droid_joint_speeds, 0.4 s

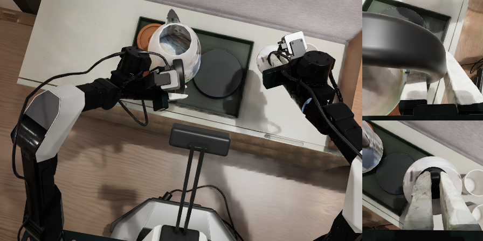R joints 31 87 -91 14 -12 -13, 484 -161 554, 68 34 -65, 44 -90 -1, 12. L joints -30 95 -69 -2 -26 44, 386 55 443, 21 -78 -59, -96 -27 2, 20. Camera 129 13 1596, 16 3 -99, 17 -99 0

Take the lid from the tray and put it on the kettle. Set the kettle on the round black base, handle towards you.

[0.00, 0.00, 0.00, 0.00, 0.00, 0.00, 1.00, -0.29, 0.34, -0.59, 0.49, 0.02, 0.24, 1.00]
